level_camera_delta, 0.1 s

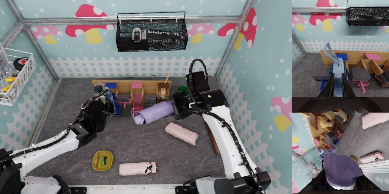R 99 604 412, -49 77 40, 35 60 -72, 58. L -193 628 493, 0 19 98, 100 -1 0, 16. Camera 882, 0 79 61, 100 0 0

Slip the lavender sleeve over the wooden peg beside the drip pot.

R496471507513497506459 L500501499499500500484
